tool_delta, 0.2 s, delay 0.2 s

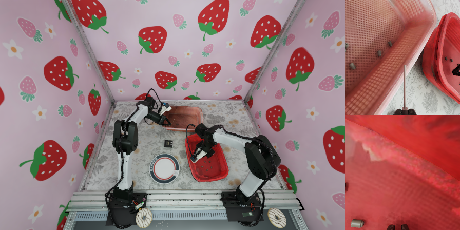R 180 840 356, -14 98 -10, -63 -1 78, 6. L -22 758 544, 80 59 -7, 41 -63 -67, 4. Camera 878, 0 77 63, 100 0 0

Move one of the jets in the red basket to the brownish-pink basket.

R508574389468494569496 L500500500500500500496
